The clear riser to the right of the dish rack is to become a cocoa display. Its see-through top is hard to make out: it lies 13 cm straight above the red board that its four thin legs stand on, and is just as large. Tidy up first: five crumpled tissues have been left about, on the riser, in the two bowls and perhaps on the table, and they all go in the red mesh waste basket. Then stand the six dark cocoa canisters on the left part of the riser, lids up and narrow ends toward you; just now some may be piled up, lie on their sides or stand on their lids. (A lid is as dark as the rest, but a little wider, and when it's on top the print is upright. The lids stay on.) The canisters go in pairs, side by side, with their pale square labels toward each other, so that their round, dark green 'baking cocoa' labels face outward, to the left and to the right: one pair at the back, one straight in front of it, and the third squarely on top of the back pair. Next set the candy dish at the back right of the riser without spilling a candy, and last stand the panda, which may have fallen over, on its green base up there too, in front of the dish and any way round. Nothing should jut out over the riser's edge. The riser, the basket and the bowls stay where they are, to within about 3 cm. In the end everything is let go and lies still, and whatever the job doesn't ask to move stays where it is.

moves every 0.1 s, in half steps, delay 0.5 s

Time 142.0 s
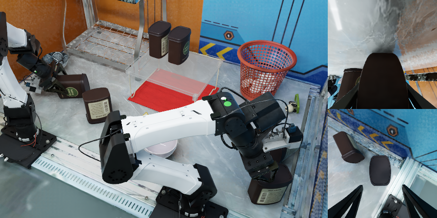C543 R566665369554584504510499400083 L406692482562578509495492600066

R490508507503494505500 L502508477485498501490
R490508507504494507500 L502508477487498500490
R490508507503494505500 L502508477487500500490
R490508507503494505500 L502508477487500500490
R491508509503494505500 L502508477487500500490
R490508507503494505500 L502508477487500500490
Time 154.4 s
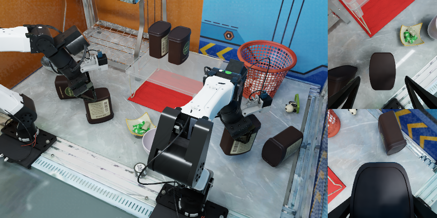C543 R557671407543589515532500405072 L439672453541590515535500406094

R491518569518506487490 L503546501496500506500
R502524546516508488490 L503544501
R509518527514508488490 L502538499
R509518518510506488490 L499536498
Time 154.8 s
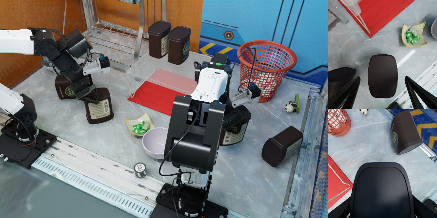C543 R552672415544588517534501406072 L441675454541590515535500406094

R508514516509504491490 L499534498
R510508515508502489490 L499532498
R508506512506502490490 L496534497496500506500
R508502512506502490490 L496532495496500506500
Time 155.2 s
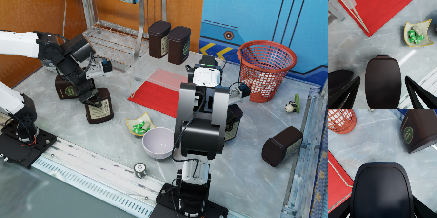C543 R549679423546587519533503406072 L442680454539591515535500407094

R508500512505502491490 L493532495496500506500
R506498508503502492490 L490528494496500506500
R504496503501502493490 L488524493496500506500
R504494503502502495490 L488522493496500506500
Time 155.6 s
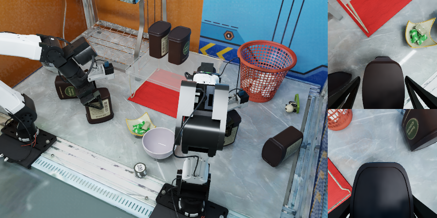C543 R549684423546587518533503406072 L443682455540590515535500407094

R503496501500502496490 L488522493496500506500
R501498497498502496490 L488522493496500506500
L488522493496500506500
L488522493496500506500
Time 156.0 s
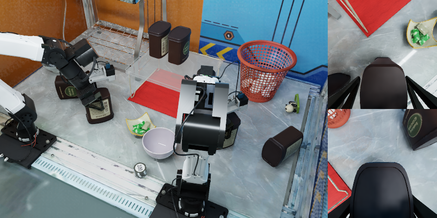C543 R549686423546587518533502406072 L443684455539591515535500407094

L488520493496500506500
L490516494496500506500
L495510498
L496508497
L496506497
L497504499
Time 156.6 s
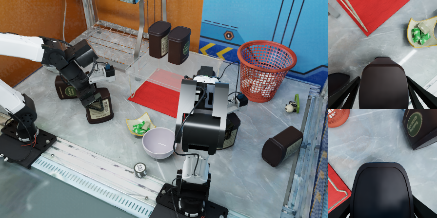C543 R549687423546587518533502406072 L443685455539591515535500407095

L496504497
L496504497
L497504499
L496504497
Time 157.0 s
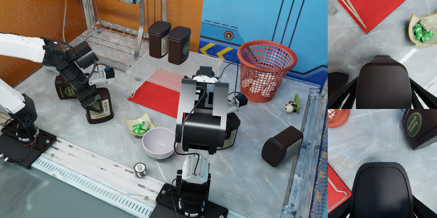C543 R549687422547587517532501405072 L442686454537592514535500407095

L496504497
L496504497
L496504497
L496504497
L497504499
L497504499
L497504499
L497502499
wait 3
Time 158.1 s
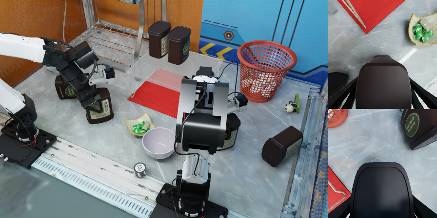C543 R549687422548586516532500405072 L442686454537592514535500406095

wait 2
R497504499499498503524 L497500499500500500460
R494508496497498504524 L500500500500500500460
R494508496497498504521 L500500500500500500460
R493510495 L500500500500500500460
R485496478491502504500 L500500500500500500460
R475480463487504504500 L500500500500500500460
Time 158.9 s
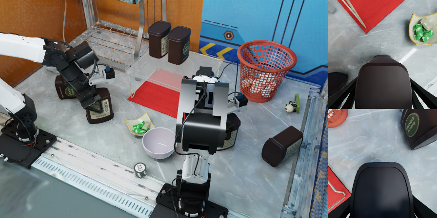C543 R549687422548586516532500405074 L442686454537592514535500406076

R461452457487502504500 L496476497498504501490
R454430451487502504500 L492454493499506503490
R448414454487492509500 L495424489501520502490
R448408457486484513500 L506398490504534494490
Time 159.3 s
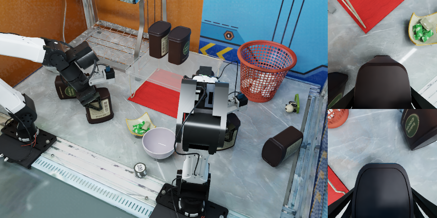C543 R549686422548586516532500405094 L442686454537592513535499406066

R462420463486472516500 L514400493505542488490
R472436469487464520500 L511420490505546487490
R485454478488454521500 L501450488504548489490
R494462487493450521500 L497462486504550489490
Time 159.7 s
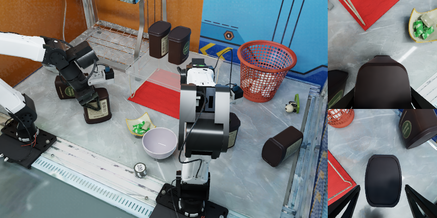C543 R544676421547587516535498406094 L440685453533594512534500406066

R503464496499446516500 L505466487504552485490
R504462503503442512500 L510464488506552479490
R504464507508440507500 L516478492506546477490
R504462513513438503500 L518492496506542477490
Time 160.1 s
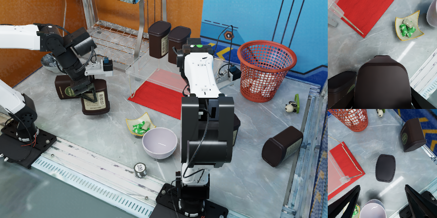C543 R540658419541588524548501412094 L440675452535594506515501401066

R504464518516440497500 L519516497505530478490
R504462522519440493500 L518532500504520480490
R496472524515452495500 L521518503504512480490
R499470525518454491500 L527508505504508480490
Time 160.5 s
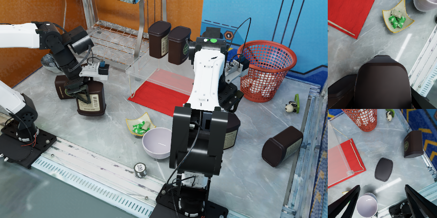C543 R544651418535589531562503421094 L438674450535594499495501400066

R501470524519458489500 L530500507504504480490
R502472521518466491500 L528498506503504483490
R501474520518470491500 L521498503500502487490
R499478521514472493500 L521496503500502487490
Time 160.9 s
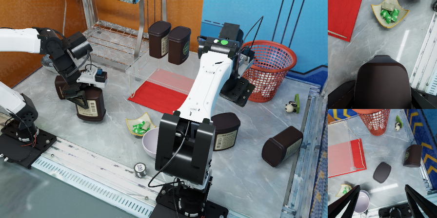C543 R548646417530586542577503437094 L436681449536593494483501402066

R501478520515476495500 L519498502498502487490
R498482519515478495500 L519496502498502487490
R495484518515486499500 L513494500497502490490
R495488516513492503500 L508496498496502493490
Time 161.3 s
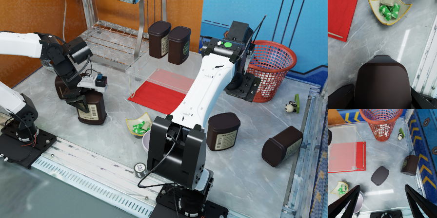C543 R550641418530581550586499449094 L437685449537593495481502402066

R492494515512494505500 L508496498497502495490
R495494516510494506500 L505498497
R495494516511494504500 L501502497496502497490
R495492516511494504500 L501502497
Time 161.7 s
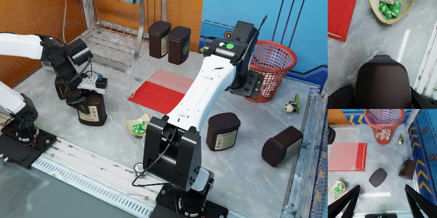C543 R552639417531579553588497454094 L437686449538593495481502402066

R493494517511494504500 L501502497
R493494517509494505500 L503502496
R493494517509494505500 L503502496
R494494514509494505500 L503502496
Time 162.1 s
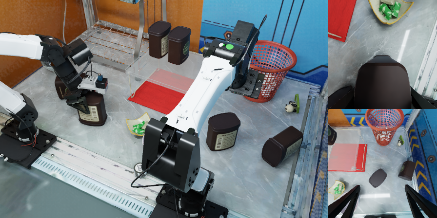C543 R552639417531578554589496454094 L437686449538592495481502402066

R494496514510494506500 L503500496
R492496515510494506500 L501502497
R492496515509494505500 L501500497
R492496515509494505500
R492496515509494505500
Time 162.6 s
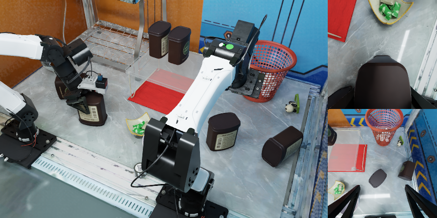C543 R552638417532578554589496454094 L437686449538592494481502402066

R492496515510494506500
R492496515510494506500
R492498515509494505500
R493498512507494505500
R493498512507494505500
R493498512507494505500
R495498512506494504500
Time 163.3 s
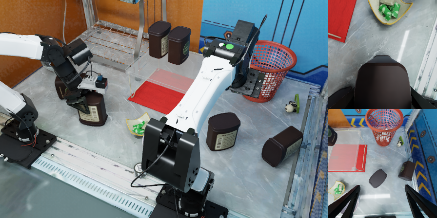C543 R552638418531577555589497454094 L437686449539592494481501402066

R494498510506496504500
R494498510506496504500
R495500512506496504500
R495500512506496504500
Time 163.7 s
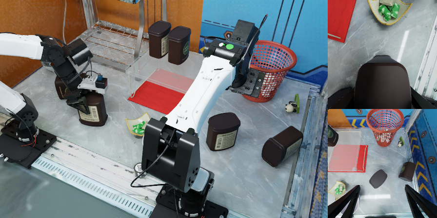C543 R552638418531577555589497454094 L437686449539592493481501402066

R494500510506494504500
R494500510506496504500
R494500510506494504500
R494500510506496504500
R500500500505500506500 L500500500500500500530
R508502489504506509500 L500500500500500500530
R517500476503514510500 L500500500500500500526
R519500466501518511500
R520498463500520509500 L480486496498500505500
R519498462500520509500 L464470491496502511500
R518500464502520508500 L457442494498502510500
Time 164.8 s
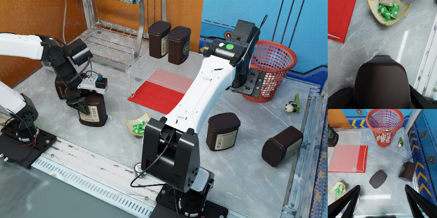C543 R554638417532577555588497452094 L437686449539592493480500402094

R517500467502520508500 L462416503502500504500
R512500474502516508500 L467416505
R513500476502516508500 L487420500507502501500
R514500475503518510500 L509424496513504500500
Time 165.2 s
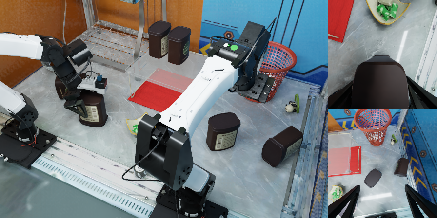C543 R558637412537578550582498443094 L436686448537592491480499402094

R515502477503518510500 L523424497517504498500
R513504480502516508500 L545438496520502495500
R512506483502514508500 L559454493521500492500
R514506482500514509500 L570466492520500490500
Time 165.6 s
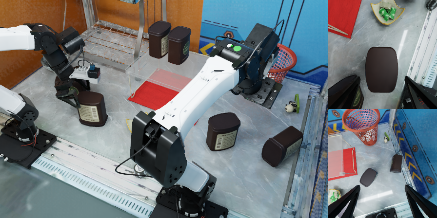C543 R562636407541579546576498435094 L431675450537593493482500402094

R514504482502514508500 L582468495519494484500
R513504485502512508500 L595466498519492480500
R511506486502512508500 L602466494517490476500
R507504492502508508500 L579470501514488480500
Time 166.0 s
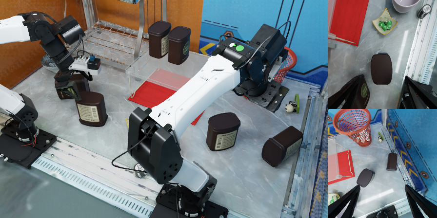C543 R565636402545579542569499428094 L436665447539592496475507403094

R505506493503508505500 L580468501514486478500
R505506493503508505500 L587468495512484474500
R508506489503510505500 L602468485511484472500
R505506493503508505500 L581470493508486476500
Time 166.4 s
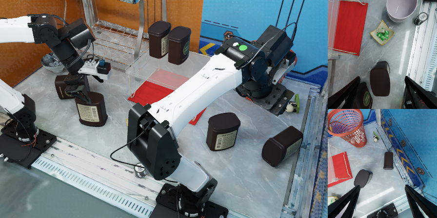C543 R568635399547580538564499423094 L447664442542591499470513405094

R505504496503506505500 L584466494506482472500
R504504498503504505500 L591462491507480470500
R505504497504506507500 L607464481506478466500
R502506499504504507500 L586466489504482471500
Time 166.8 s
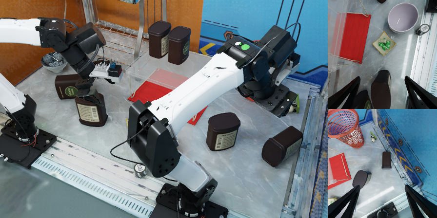C543 R569635397548580535561499420094 L457663439546589503472518406094

R500506500503502505500 L588464493502478468500
R497506504503502505500 L593460490501476466500
R497506504504500505500 L608460480500474464500
R497506504504500505500 L614462473497472462500
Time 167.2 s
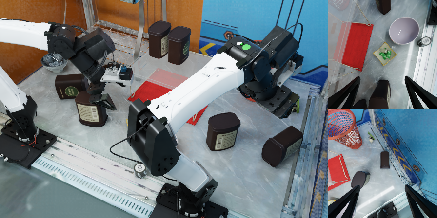C543 R570635396549580534558499419094 L467664435552585506476521405094

R497506504504500505500 L616460477496468460500
R497506504504500505500 L612458478495466458500
R497506504504500505500 L614458478492466457500
R497506504504500505500 L614458478490466456500
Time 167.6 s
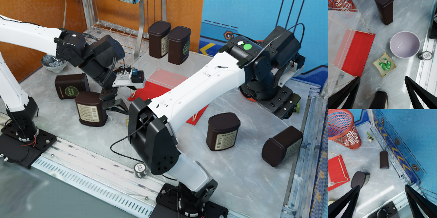C543 R571635395549581533557499418094 L479664430558581509484522404094

R498506505504500505500 L608458480490466456500
R497506504504500505500 L608460480488466457500
R497506504 L609462477488466457500
R497506504 L601462479487468460500
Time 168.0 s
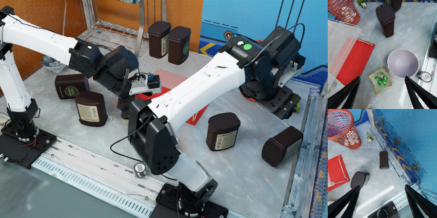C543 R571635395549581533557499418094 L491665426565575512494521402094

R497506504 L600468482487468460500
R497506504 L597470484487470460500
R497506504 L593472485486472462500
R495506504 L581476489488476466500
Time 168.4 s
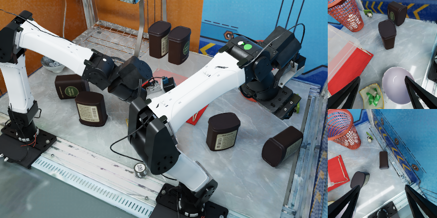C543 R571635395549581533557499418094 L505666421572568517508516402094

R495506504 L568476493489480470500
R495506504502500504500 L556474497493482472500
R495506504 L549474496495484476500
R495506504 L540472496497486479500
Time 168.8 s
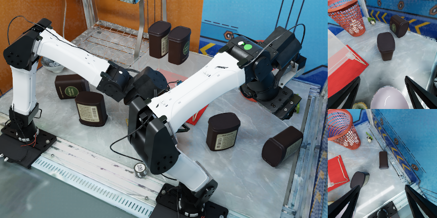C543 R571635395549581532556499417094 L518668418577560521520509402094

R497506504 L535474498497488481500
R497506504 L530478498498490483500
R496506502 L529484499497490486500
R496506502 L530486501498490487500
